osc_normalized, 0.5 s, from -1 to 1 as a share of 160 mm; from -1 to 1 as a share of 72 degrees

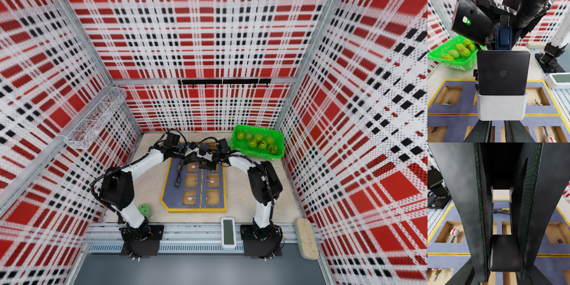R 334 14 152, -1 88 -47, 100 1 0, 42. L 338 13 208, 0 -91 -42, -100 0 0, 16. Camera -123 -76 892, 65 1 -76, 0 -100 -1

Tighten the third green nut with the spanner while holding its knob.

[-0.003, 0.008, 0.001, 0.000, 0.000, 0.000, 0.09, 0.000, 0.000, 0.000, 0.000, 0.000, 0.000, 1.00]
